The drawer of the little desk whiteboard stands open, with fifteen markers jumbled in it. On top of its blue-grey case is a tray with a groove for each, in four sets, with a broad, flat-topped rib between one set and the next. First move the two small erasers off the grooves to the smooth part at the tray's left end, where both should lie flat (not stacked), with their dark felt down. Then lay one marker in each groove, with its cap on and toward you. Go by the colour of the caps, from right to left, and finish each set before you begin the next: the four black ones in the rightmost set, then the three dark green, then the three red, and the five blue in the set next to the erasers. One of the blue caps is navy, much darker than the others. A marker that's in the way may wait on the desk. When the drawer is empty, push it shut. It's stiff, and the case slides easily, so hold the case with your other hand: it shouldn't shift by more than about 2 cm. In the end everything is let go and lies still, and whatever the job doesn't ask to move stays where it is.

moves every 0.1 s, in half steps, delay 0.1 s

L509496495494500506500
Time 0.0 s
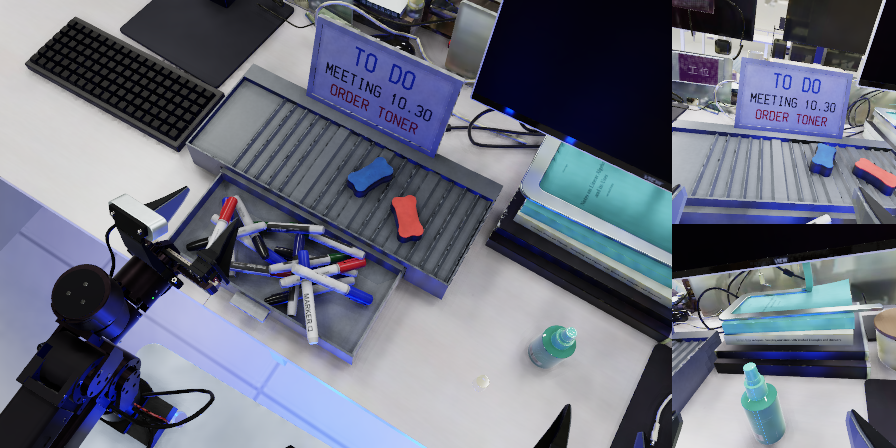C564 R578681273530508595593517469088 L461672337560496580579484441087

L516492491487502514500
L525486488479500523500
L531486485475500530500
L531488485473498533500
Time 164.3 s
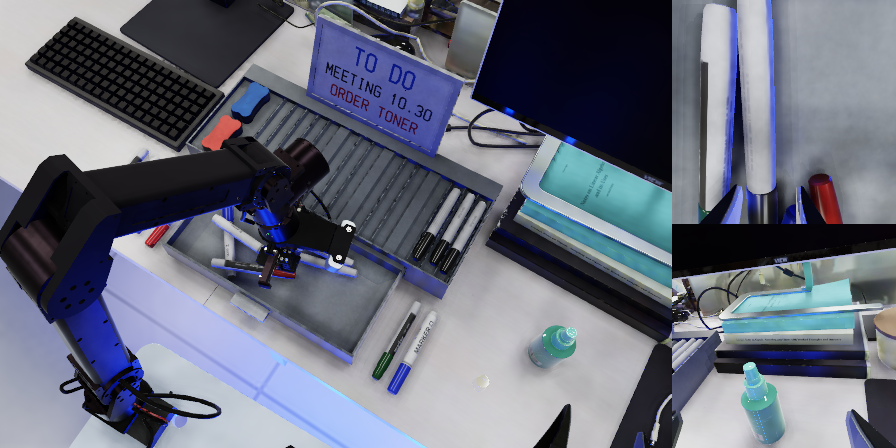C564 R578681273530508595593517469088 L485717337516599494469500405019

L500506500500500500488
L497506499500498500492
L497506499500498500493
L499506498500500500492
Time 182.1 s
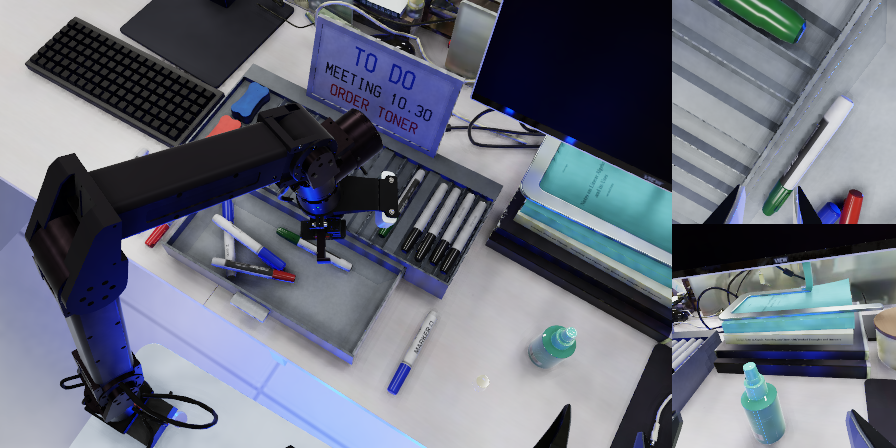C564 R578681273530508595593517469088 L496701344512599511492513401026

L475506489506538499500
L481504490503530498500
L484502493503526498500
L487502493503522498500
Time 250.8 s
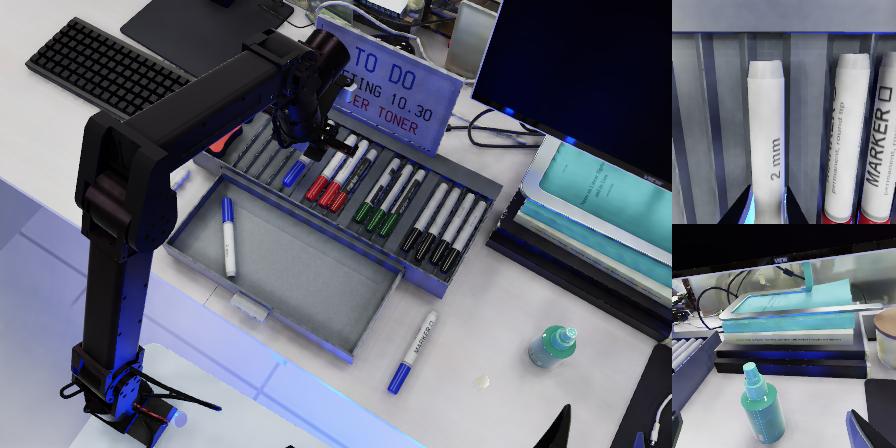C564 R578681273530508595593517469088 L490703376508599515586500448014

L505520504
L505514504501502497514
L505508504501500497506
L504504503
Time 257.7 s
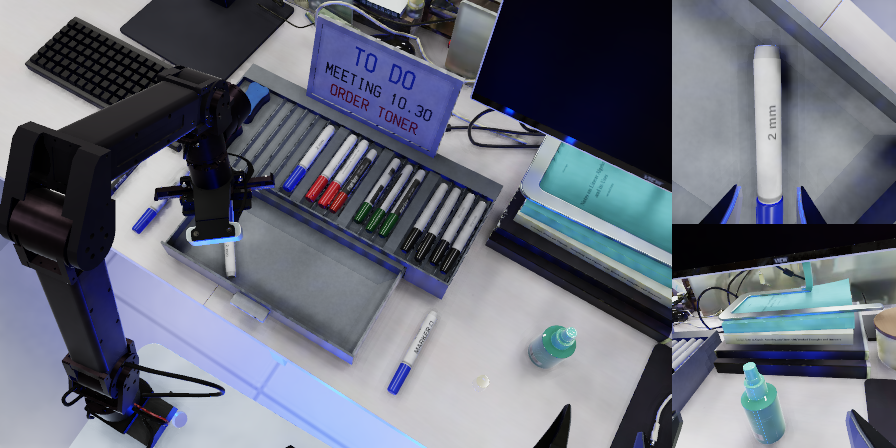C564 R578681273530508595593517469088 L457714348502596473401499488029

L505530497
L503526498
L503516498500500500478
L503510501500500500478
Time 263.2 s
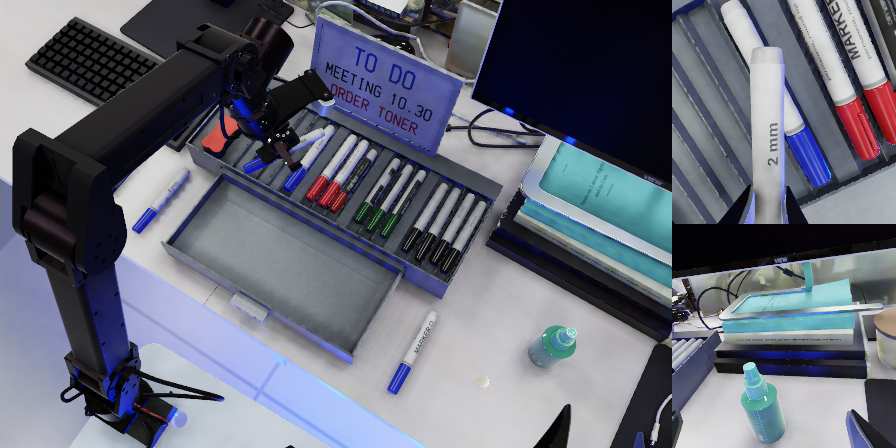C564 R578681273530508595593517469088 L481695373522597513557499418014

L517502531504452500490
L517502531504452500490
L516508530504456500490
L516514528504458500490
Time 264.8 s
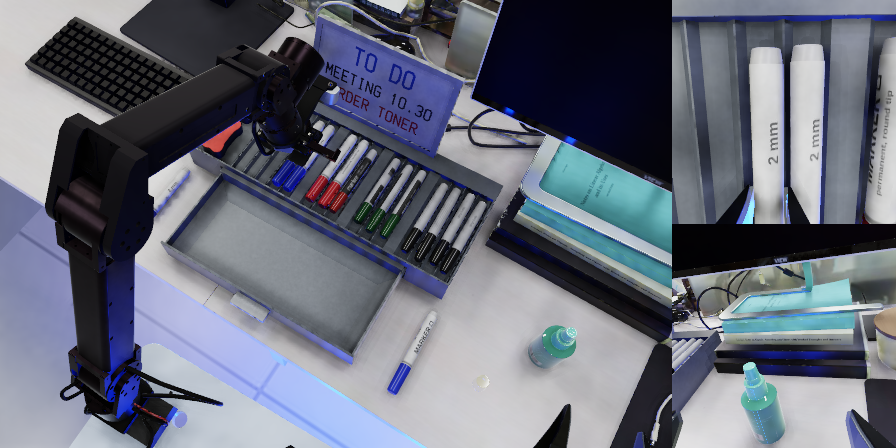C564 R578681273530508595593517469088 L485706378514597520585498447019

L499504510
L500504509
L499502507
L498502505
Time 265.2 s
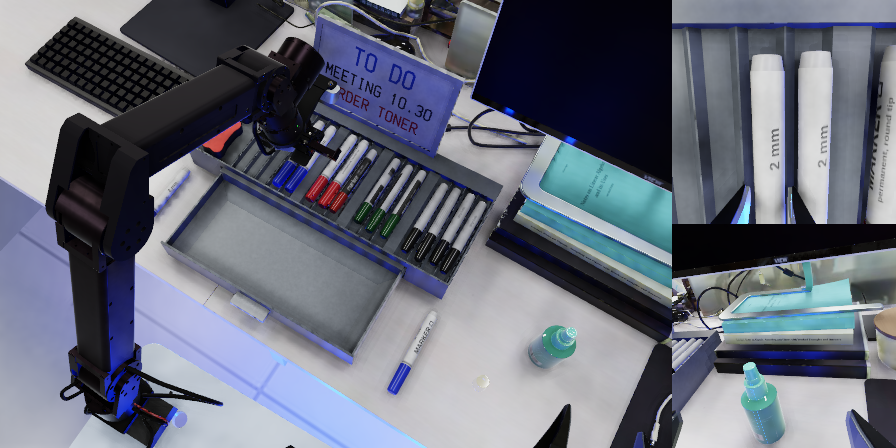C564 R578681273530508595593517469088 L485706379515596522585499448020

hold
hold
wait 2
L493474495
L485448490
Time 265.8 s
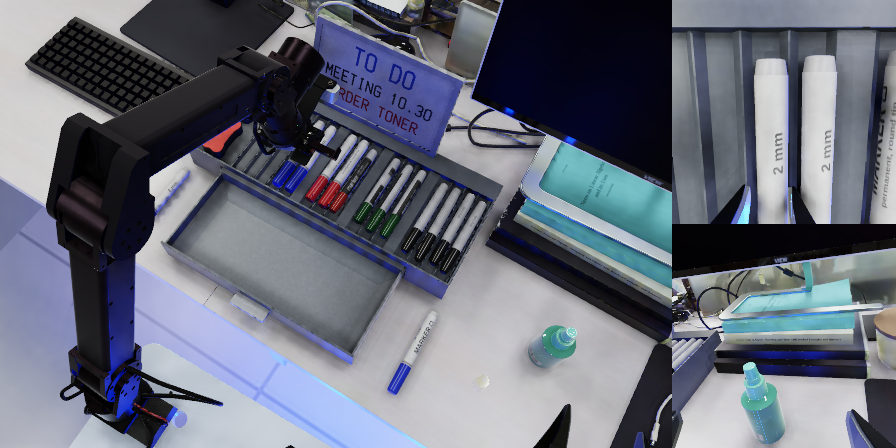C564 R578681273530508595593517469088 L485706379514597522585499448020

L458450482501500502509
L438468479503502501509
L425488475498502501506
L452494483
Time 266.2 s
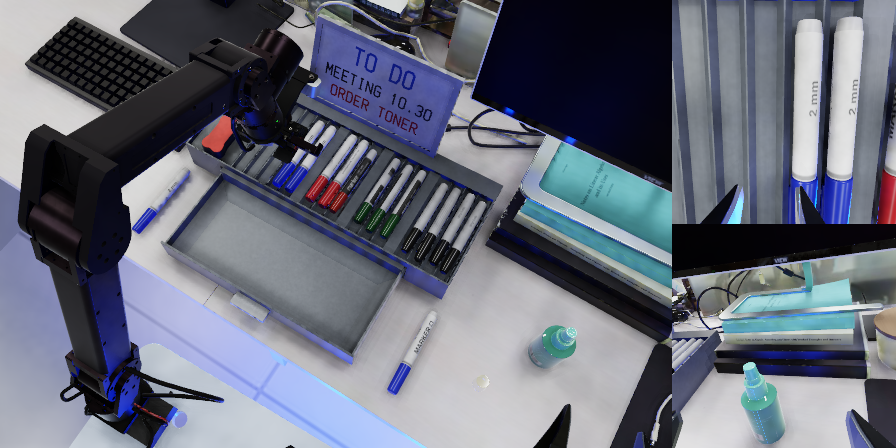C564 R578681273530508595593517469088 L474700375512597522586501449028

L455494484
L445498480
L431496479
L454496487
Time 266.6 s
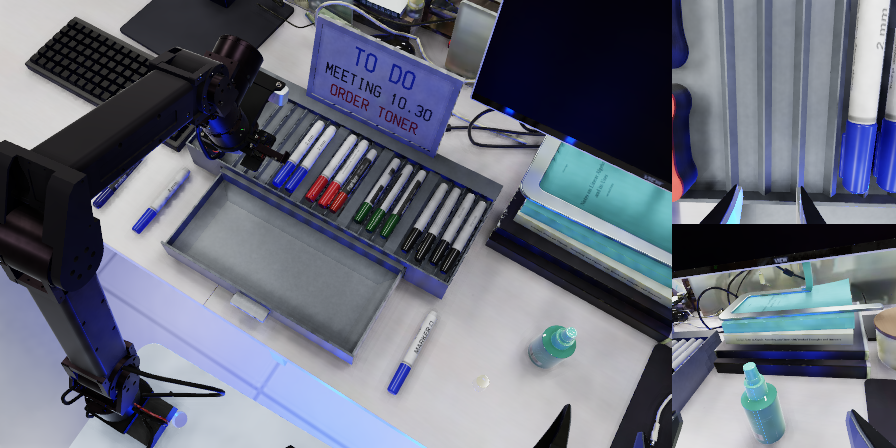C564 R578681273530508595593517469088 L463700372512597522587500450028

L457500485503506498500
L446504482502506499500
L431504479
L454500487
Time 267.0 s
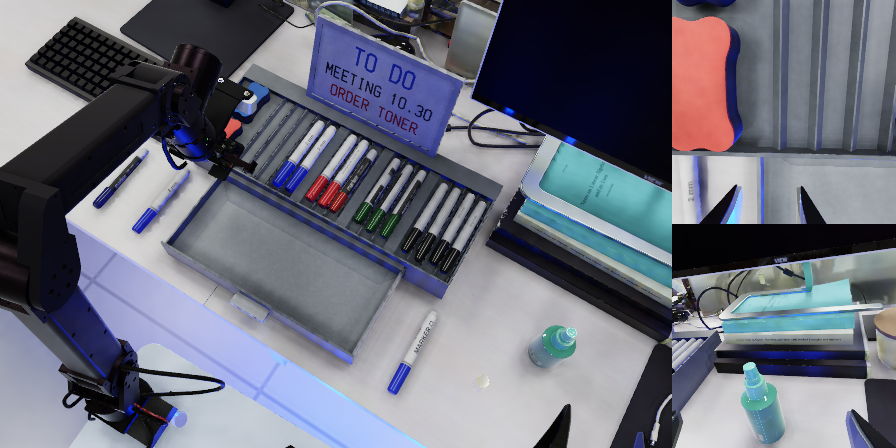C564 R578681273530508595593517469088 L451701369512597522586501450028

L457504485503504496500
L448508481503504496500
L434512480
L459506488501506497500
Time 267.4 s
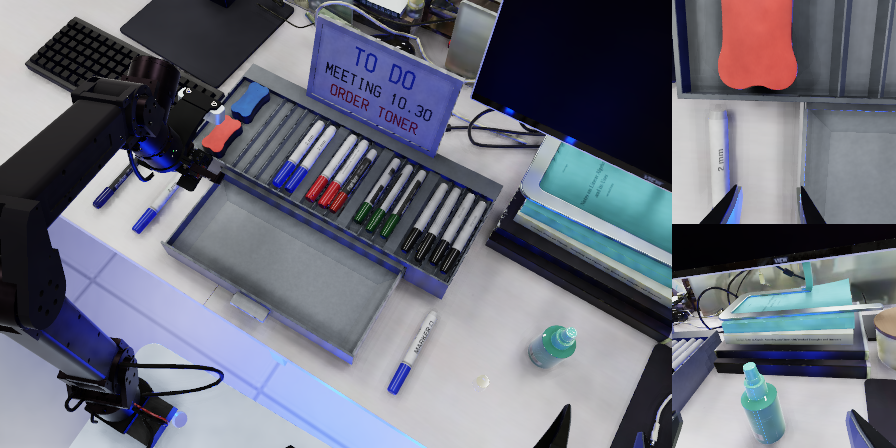C564 R578681273530508595593517469088 L440703365512597523587501450028

L467506491501506497500
L468506488501506497500
L465506487
L475504491501506497500
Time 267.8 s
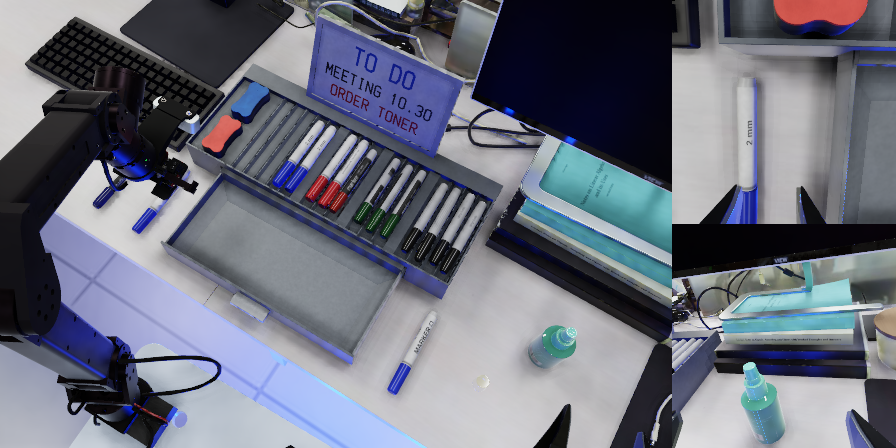C564 R578681273530508595593517469088 L433705363512597522586501450028

L485502494503504496500
L488502495
L491500496
L489500497
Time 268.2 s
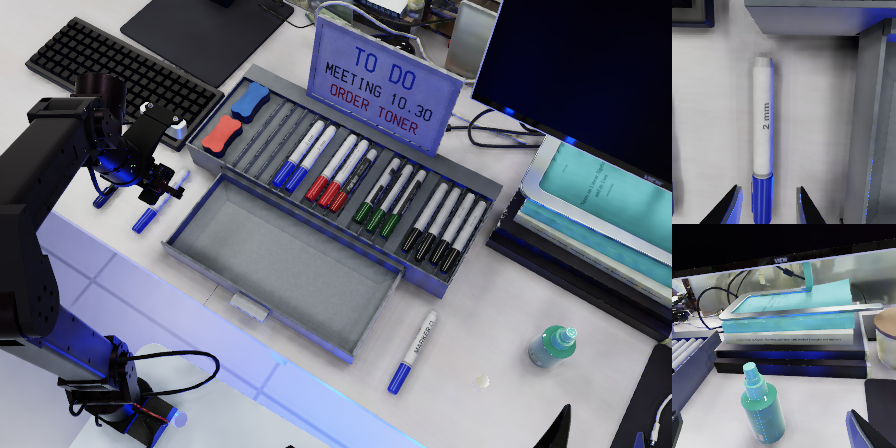C564 R578681273530508595593517469088 L429706362512597522586501450028

L491500496
L491500496
L493500495
L496498497
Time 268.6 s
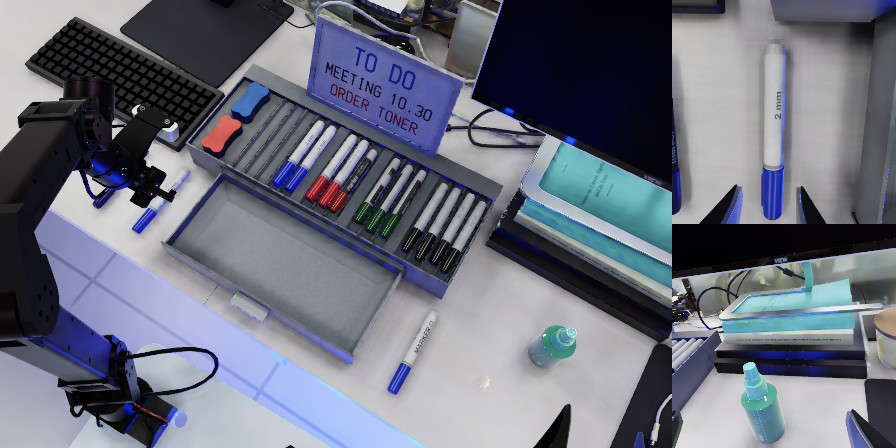C564 R578681273530508595593517469088 L426706361513597522586501450028

hold
L506498499
L506498499
L506496499
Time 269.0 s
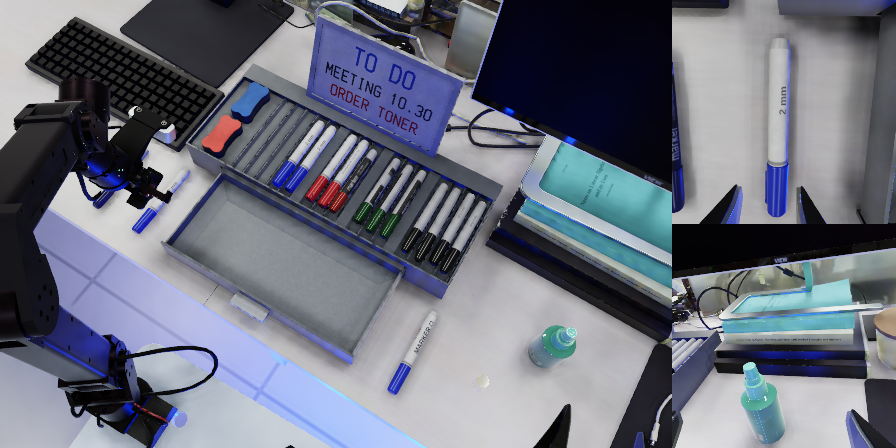C564 R578681273530508595593517469088 L426706361513597523586500449028

L504498500
hold
hold
hold
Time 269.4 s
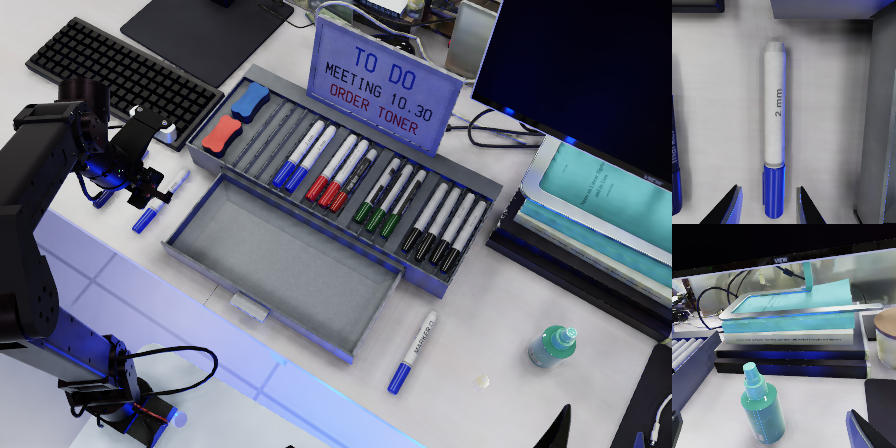C564 R578681273530508595593517469088 L426706361514596523586500448028

L503520505
L506542510500502500500
L508556514
L508554518
L505544518
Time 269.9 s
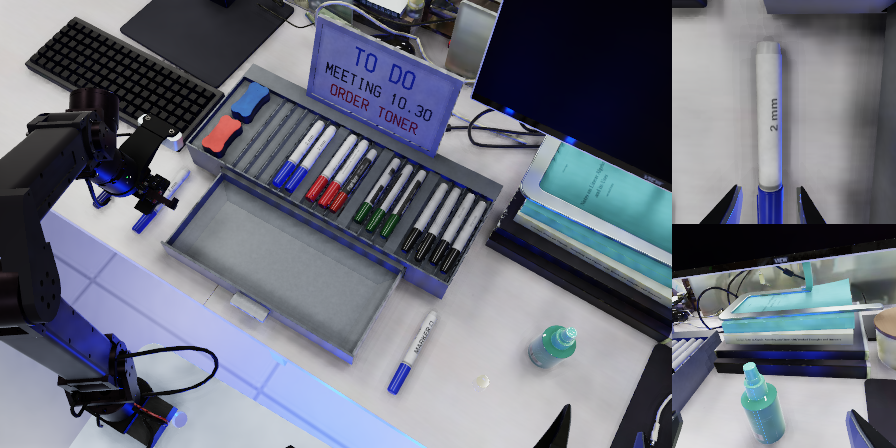C564 R578681273530508595593517469088 L427715363515596522585499447028

L503534514
L501526511
L502522508
L500514504501498502478
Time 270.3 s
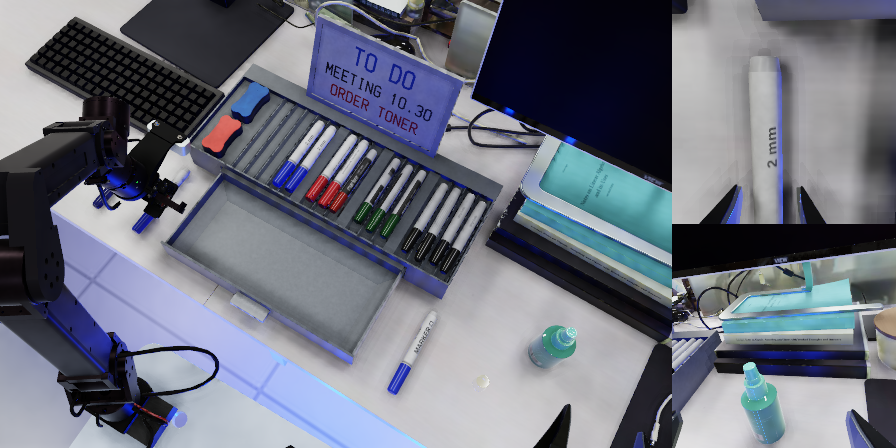C564 R578681273530508595593517469088 L428720364515596523585499447028

L499506503501498502478
L497504502499498503488
L497504502499498503493
L497502502499498503493
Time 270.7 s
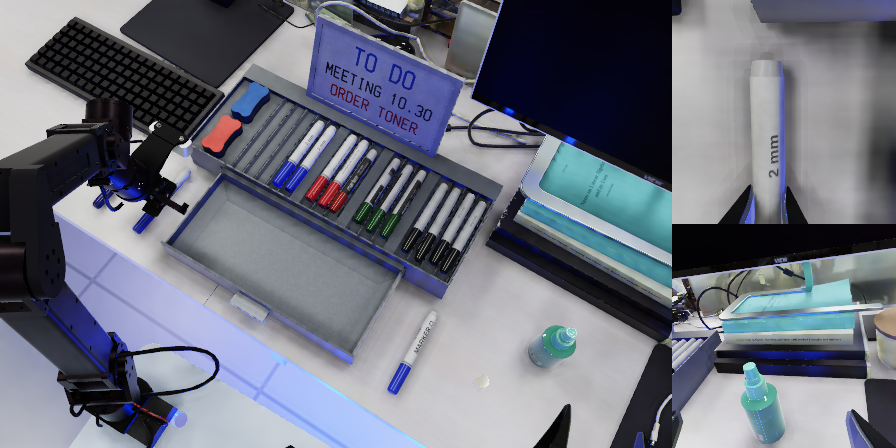C564 R578681273530508595593517469088 L428720365515596523585500447014

L496502500498498501493
L497488499
L499472498
L501442497
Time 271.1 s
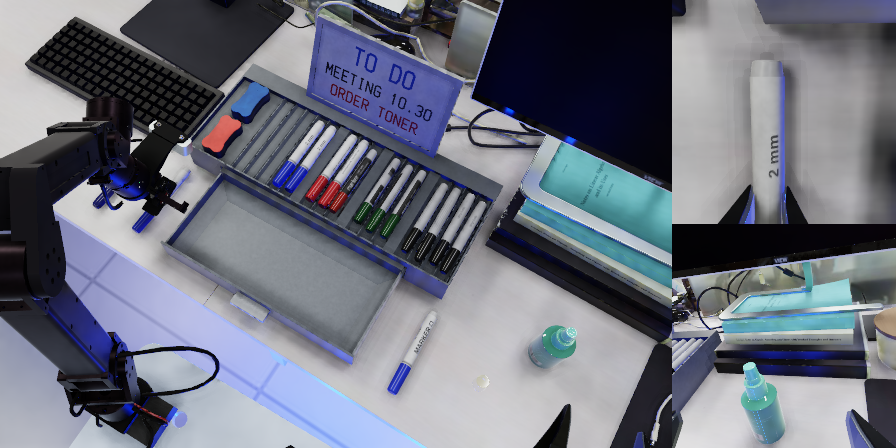C564 R578681273530508595593517469088 L428719365514597522585500447014

L501420497
L511408499
L520408498
L536420503
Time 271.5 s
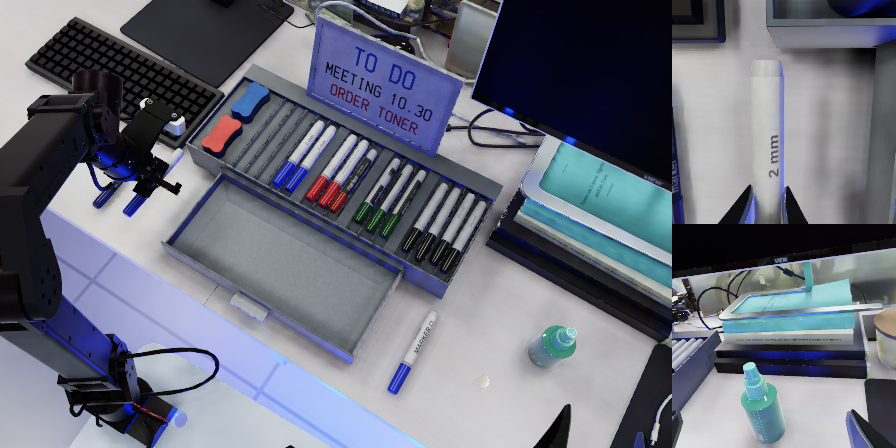C564 R578681273530508595593517469088 L429703366514596524585501447014

L546432504
L530462501
L510486497
L499500494
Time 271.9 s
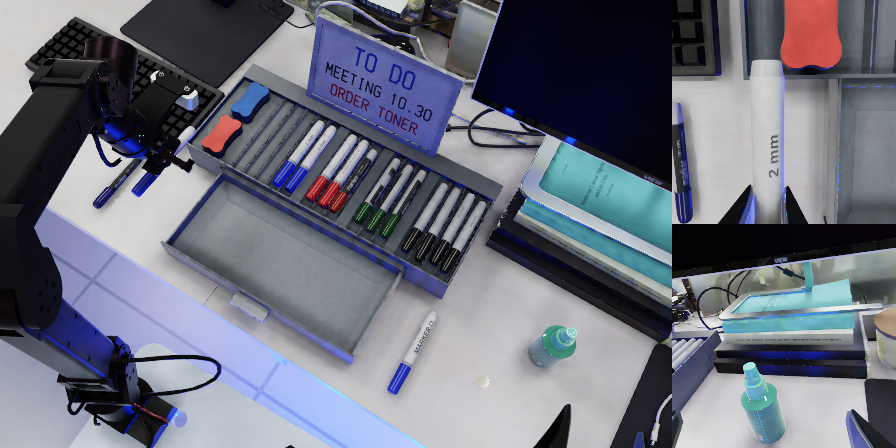C564 R578681273530508595593517469088 L435695367514596523585500447014

hold
hold
L524498507
L550498516
L568498524
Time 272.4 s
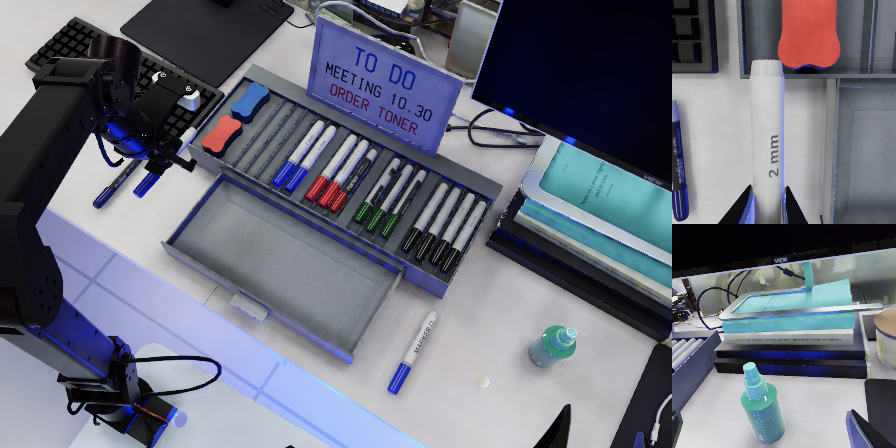C564 R578681273530508595593517469088 L439695368514597522585500447014

L570498527
L570498527
L573498528
L573496528
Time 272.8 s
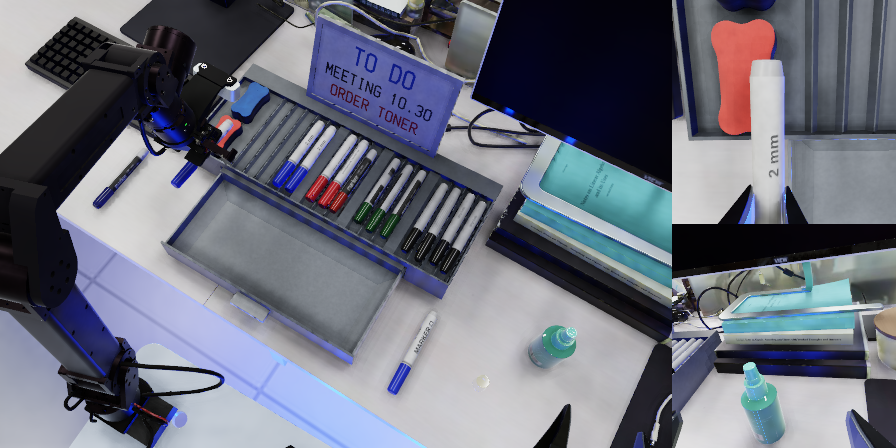C564 R578681273530508595593517469088 L453695373514597521584500446014

L573496528
L572498527
L571498525
L568498524
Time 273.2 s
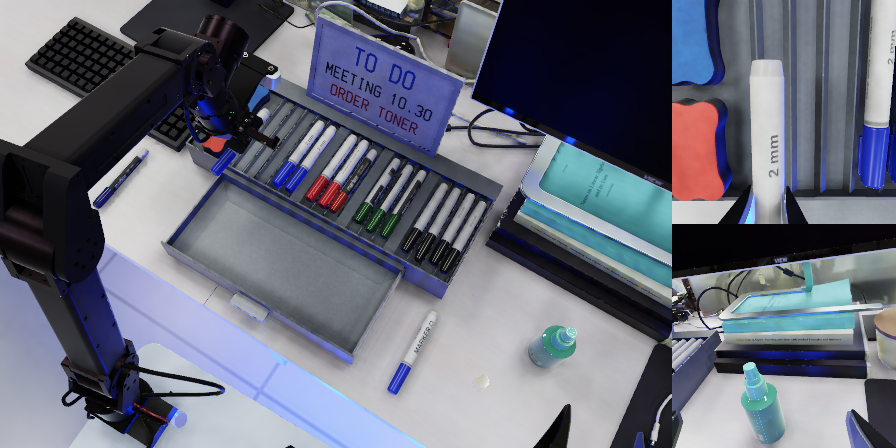C564 R578681273530508595593517469088 L467696378514597522585500447014

L564506521
L556512519
L548514517
L527506512
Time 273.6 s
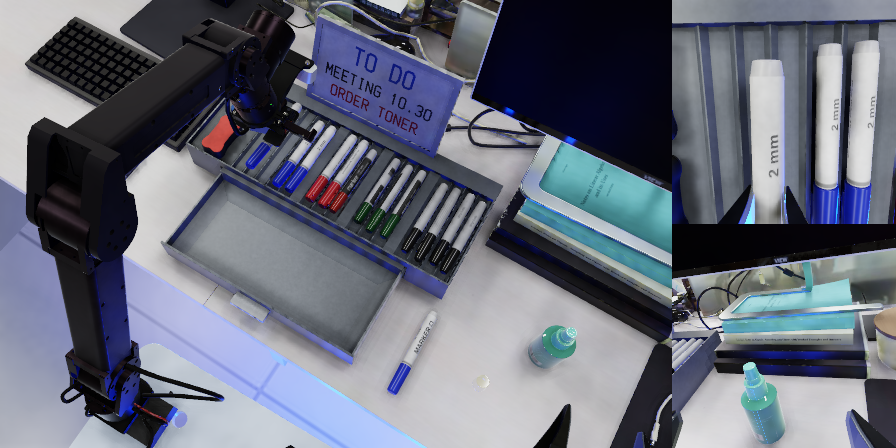C564 R578681273530508595593517469088 L479698382513597522585500447014

L512512505
L505518504
L505522504
L505520504
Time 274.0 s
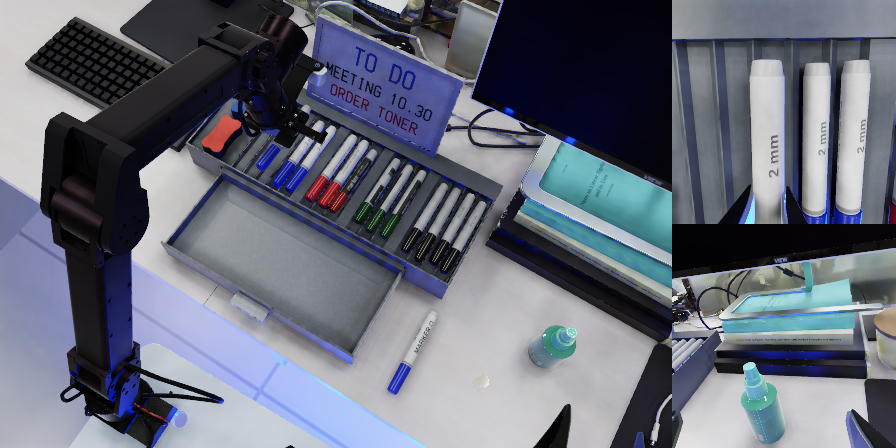C564 R578681273530508595593517469088 L480701382513597521585500447014

L505514504
L505514504
L504514503
L502514503
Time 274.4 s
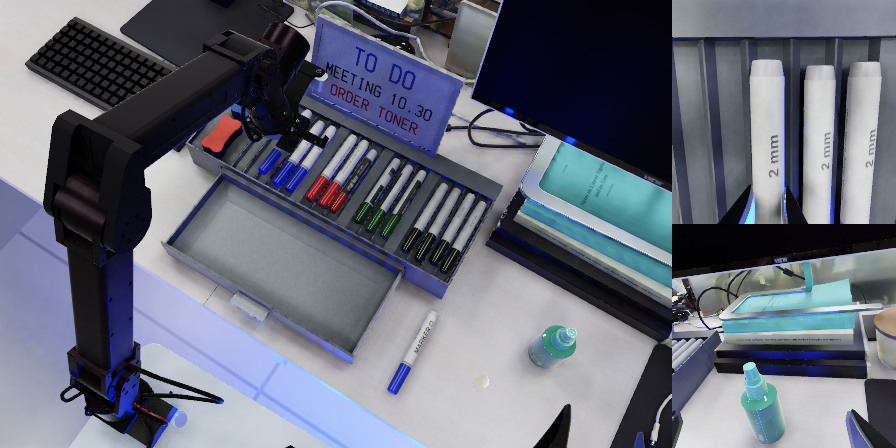C564 R578681273530508595593517469088 L480704382513597522585500447014

L502512503
L502506503503498498514
L502500503502498499506
L502496503
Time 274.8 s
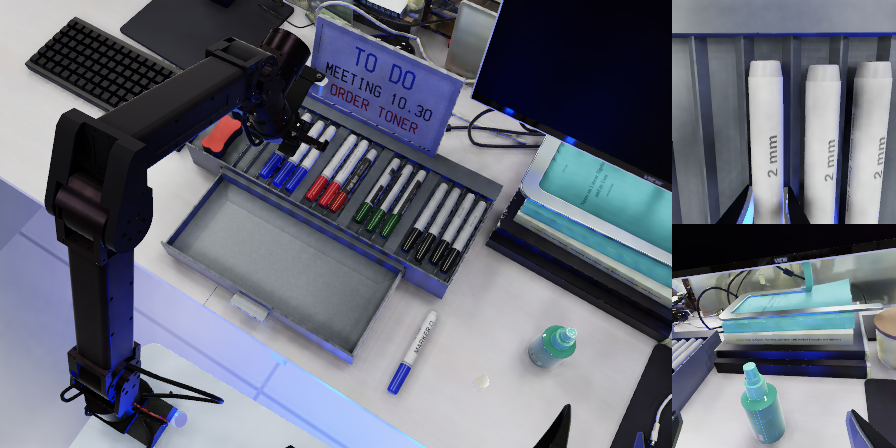C564 R578681273530508595593517469088 L480706383513597522585500448019

hold
hold
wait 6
L493474495
L485448490
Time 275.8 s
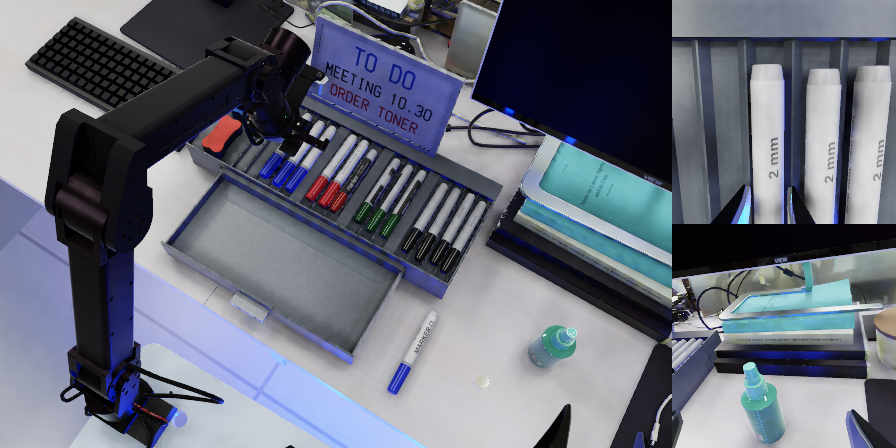C564 R578681273530508595593517469088 L480705382513597522586500448020

L457452489500502500509
L434470488500502500509
L420492487497502502506
L449496490
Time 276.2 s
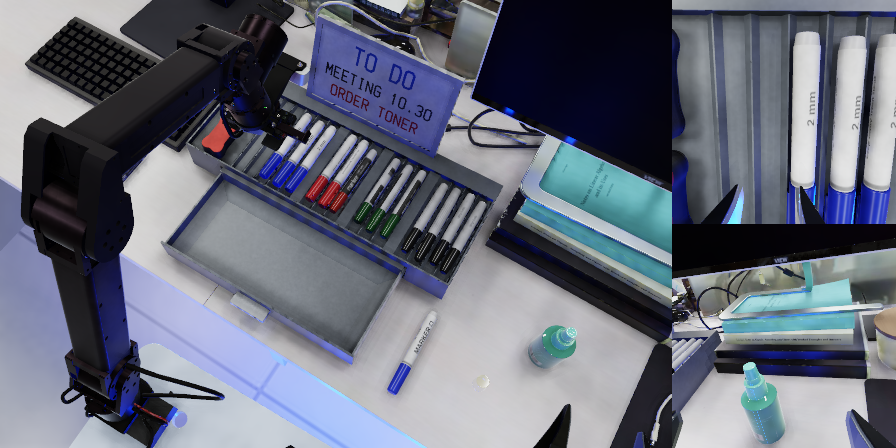C564 R578681273530508595593517469088 L470699381512597521586500449028

L452494492
L441498489
L423496490500502500500
L447496495
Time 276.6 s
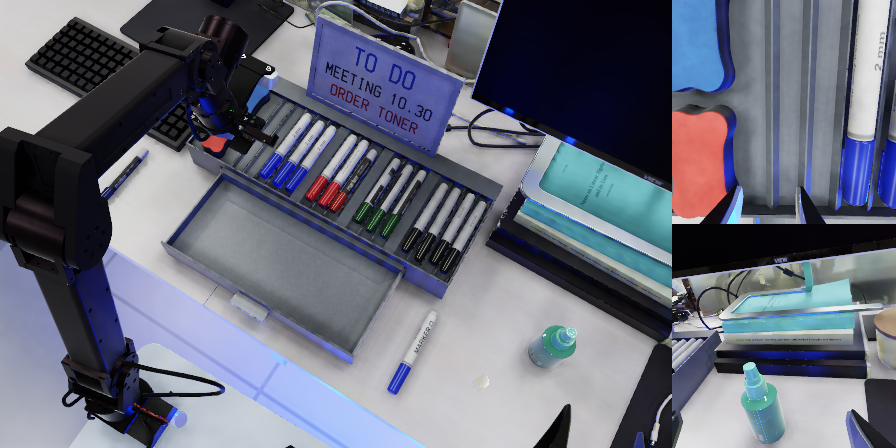C564 R578681273530508595593517469088 L458699379512597520586500450028

L451498495500504500500
L442502491
L423502490498502501500
L448500492
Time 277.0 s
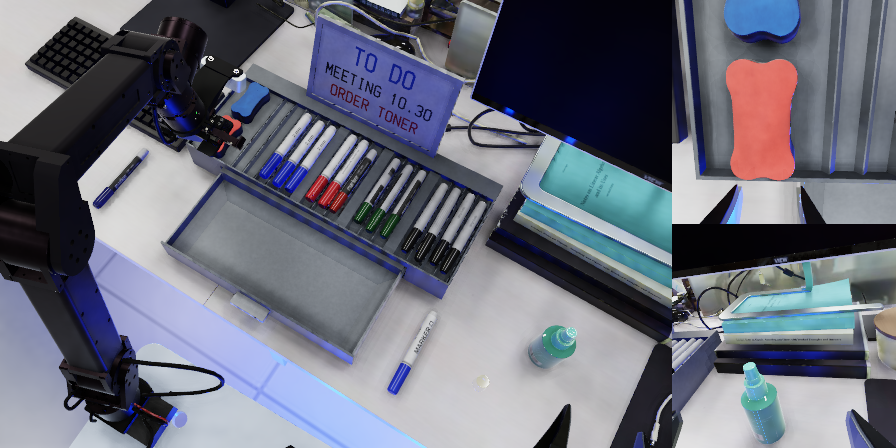C564 R578681273530508595593517469088 L446699378511598519586500450028

L451504490
L443506488497506499500
L424508492
L450504491
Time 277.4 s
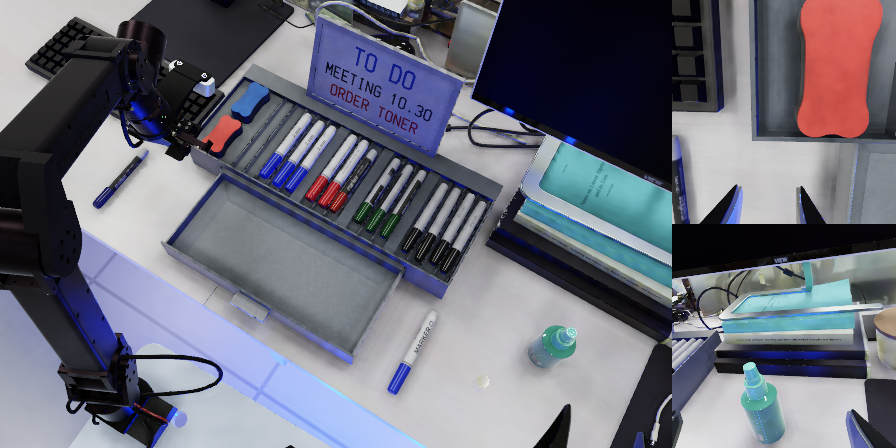C564 R578681273530508595593517469088 L435701377510598518586500450028

L453506489500504500500
L444508490500504500500
L429512491498502501500
L451508495
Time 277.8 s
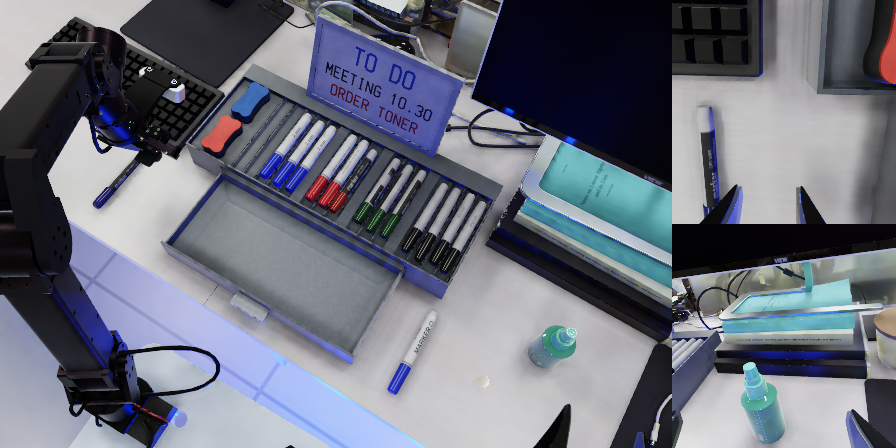C564 R578681273530508595593517469088 L425702375509598517586500450028

L462510494
L464512493
L460512495499504498500
L469510497
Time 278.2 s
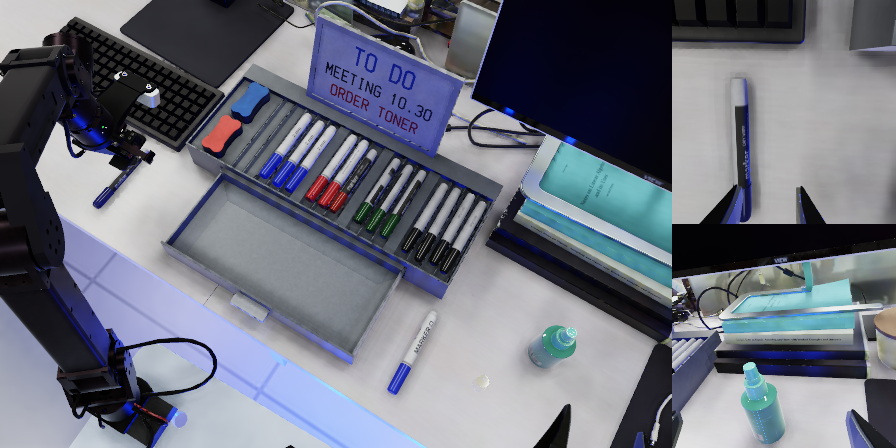C564 R578681273530508595593517469088 L415704374509598516586500449028

L480506497
L485504497
L486504499500502500500
L486504499
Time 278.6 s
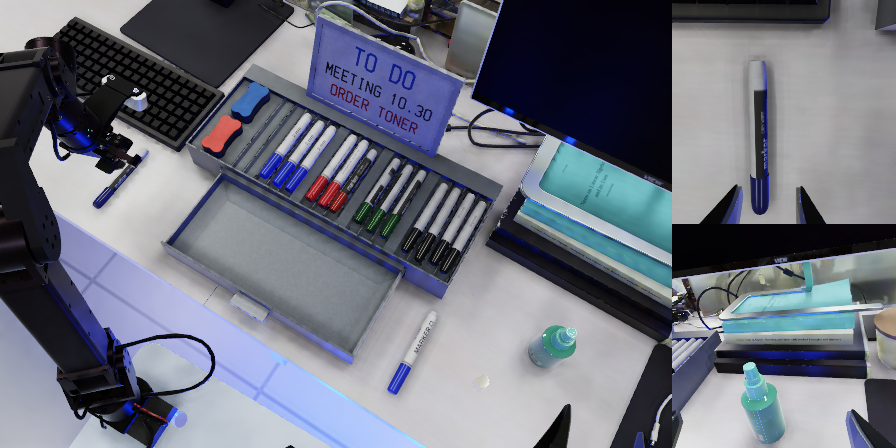C564 R578681273530508595593517469088 L411704373509598516586500449028

L486504499
L484504500
L486504499
L490502499
